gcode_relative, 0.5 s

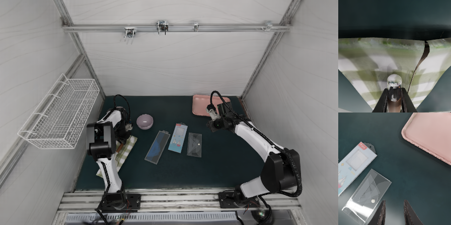R 374 -195 155, 50 24 -83, 41 -91 -1, 25. L 325 349 33, -22 8 -97, -35 -94 0, 18. Camera -125 60 886, 63 -1 -77, -1 -100 0

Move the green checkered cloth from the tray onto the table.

T1 G91 G1 X5.2 Y-0.6 Z-1.2 A0.0 B0.2 C0.1 S25.9
T2 G91 G1 X0.0 Y-0.4 Z-1.0 A-0.2 B0.1 C-0.1 S0.0
